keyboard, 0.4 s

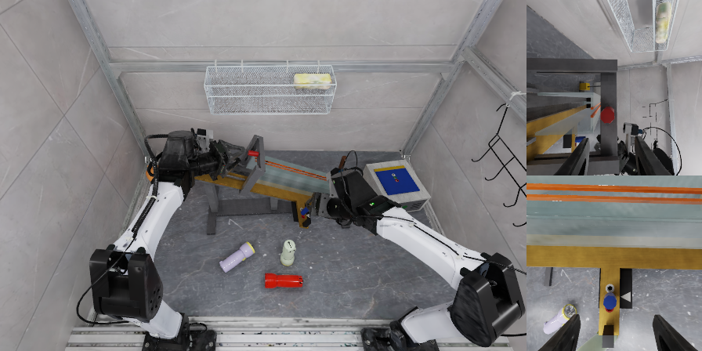R 169 713 463, -37 75 55, 91 41 6, 68. L -72 573 547, 77 31 56, 36 -93 2, 44. Camera 896, 0 77 63, 100 0 0

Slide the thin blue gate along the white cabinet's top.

R> d53 f7 w25 q1 l4 z2
